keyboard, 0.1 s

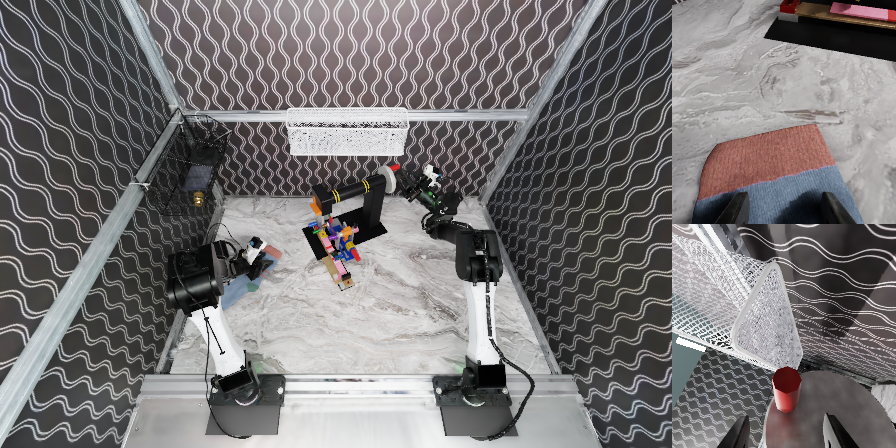R 230 654 746, -72 -35 60, -16 93 34, 44. L -261 884 548, 61 51 61, 70 2 -72, 44. Camera 900, 0 78 63, 100 0 0

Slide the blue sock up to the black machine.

R> x1 L> d8 w3 e1
